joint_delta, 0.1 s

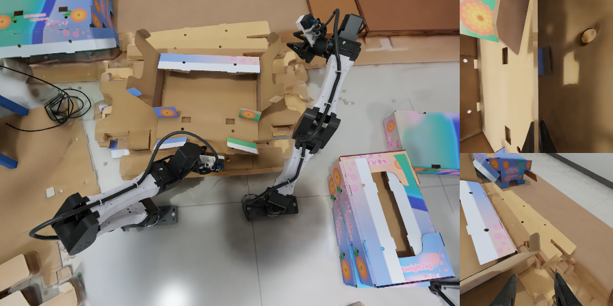R joints -27 124 134 -60 -61 -61, 511 -324 334, 68 64 -36, 73 -63 26, 38. L joints -53 59 27 -8 -14 61, 215 9 125, 64 -46 -62, -66 9 -75, 3. Camera -151 -29 1017, 36 -6 -93, -8 -100 3

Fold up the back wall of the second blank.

R504516510498483489501 L495504501502511514497
